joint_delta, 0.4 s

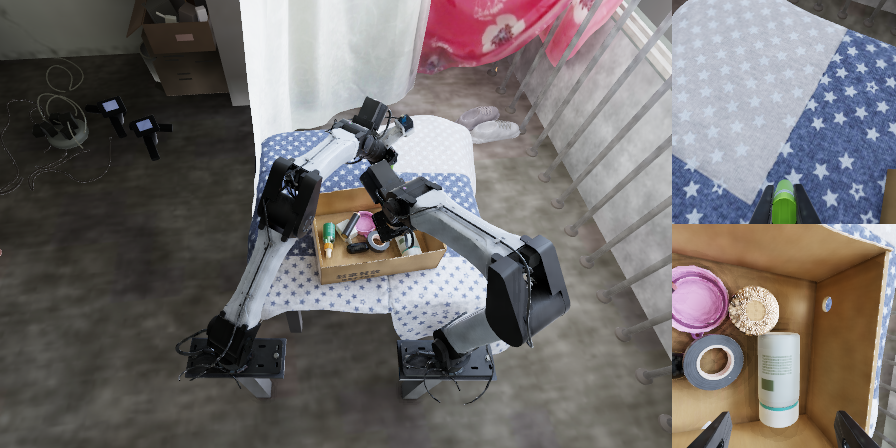R joints 32 82 58 -52 24 10, 280 -137 125, 41 -23 -88, 24 -91 34, 67. L joints -30 144 126 -34 20 23, 514 -135 79, 33 -58 -74, -87 -50 0, 14. Camera -198 34 901, 52 -2 -85, 1 -100 2

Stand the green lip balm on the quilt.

R462540416689491446501 L500500503498502499486
